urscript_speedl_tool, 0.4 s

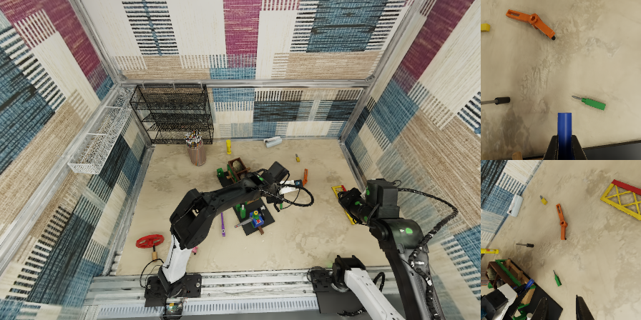R 355 633 339, -2 68 73, 66 56 -50, 24. L 162 768 439, 45 82 35, 14 33 -93, 11. Camera 889, 0 78 63, 100 0 0

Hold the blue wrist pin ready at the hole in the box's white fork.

speedl(in_tool([0.000, 0.000, 0.000, 0.00, 0.00, 0.00]), a=5) # right
rq_move(186) # right
speedl(in_tool([-0.015, -0.007, -0.024, 0.02, 0.00, 0.04]), a=5) # left
rq_move(255) # left
